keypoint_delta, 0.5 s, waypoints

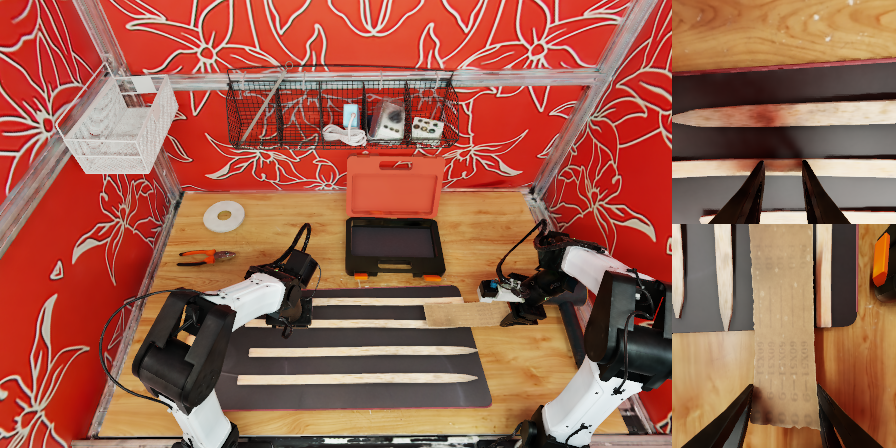R 386 824 424, -37 93 3, 2 -2 100, 58. L -113 855 418, 0 98 20, 100 1 -1, 37. Camera 875, -1 76 65, 100 1 0

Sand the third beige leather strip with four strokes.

R412494492500498509502504478 L499510496502502496493500496
